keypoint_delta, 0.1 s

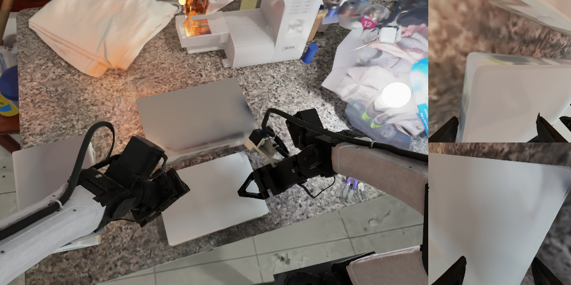R 149 665 224, -62 78 -9, 66 58 48, 68. L -33 662 190, 47 86 19, 71 -50 50, 80. Camera 703, 8 89 45, 100 -9 0

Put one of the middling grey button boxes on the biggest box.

R498496501498493500486492497 L504491500498499493521490511
